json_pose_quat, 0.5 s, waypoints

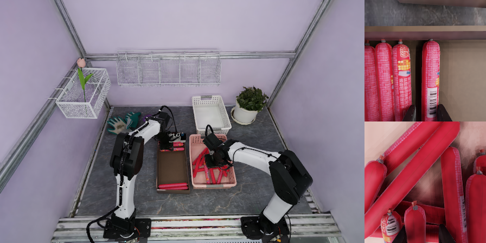R 281 -95 32, 19 11 -98, 16 -98 -8, 33. L 391 119 28, 1 -33 -94, -100 -5 0, 25. Camera -113 67 870, 64 -1 -77, -2 -100 0
{"right": {"position": [0.281, -0.095, 0.032], "rotation": [0.050, -0.991, -0.075, -0.099], "gripper": 0.033}, "left": {"position": [0.391, 0.119, 0.028], "rotation": [0.119, 0.713, -0.681, 0.121], "gripper": 0.025}}

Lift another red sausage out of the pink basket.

{"right": {"position": [0.278, -0.093, 0.032], "rotation": [0.063, -0.990, -0.083, -0.096], "gripper": 0.009}, "left": {"position": [0.360, 0.098, 0.078], "rotation": [0.180, 0.763, -0.607, 0.131], "gripper": 0.024}}
